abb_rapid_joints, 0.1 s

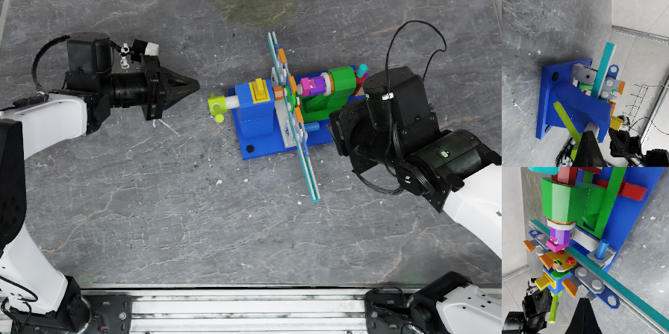R joints 29 70 51 -31 -2 91, 294 -140 166, 54 34 -77, -68 -35 -64, 0. L joints -8 109 55 11 59 -64, 399 104 107, 27 -90 -34, 31 -25 92, 0. Camera 3 6 815, 32 -1 -95, -1 -100 1
T_ROB_R: MoveAbsJ [28.6,69.6,50.7,-30.8,-2.0,90.5], vmax, fine, tool0;
T_ROB_R: g_MoveTo 0.0;
T_ROB_L: MoveAbsJ [-8.1,108.8,54.8,10.8,58.5,-64.2], vmax, fine, tool0;
T_ROB_L: g_MoveTo 0.0;

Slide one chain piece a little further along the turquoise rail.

T_ROB_R: MoveAbsJ [36.8,66.0,44.4,-23.1,9.3,95.0], vmax, fine, tool0;
